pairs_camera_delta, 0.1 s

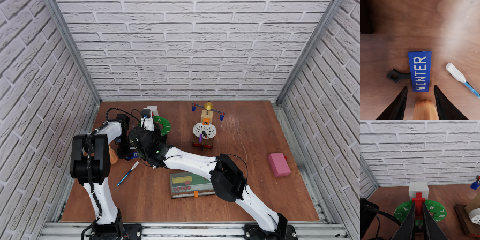R -130 -4 846, 1 -70 72, 100 1 0, 13. L -265 175 972, -1 61 79, 16 78 -60, 50. Camera 896, 0 -62 -79

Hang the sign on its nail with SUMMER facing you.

R: position x=+0 y=+0 z=+0 rotation rx=+0.1 ry=+0.0 rz=+0.1 grip=-13 | L: position x=+0 y=+8 z=+11 rotation rx=-0.9 ry=-0.1 rz=-0.4 grip=-1
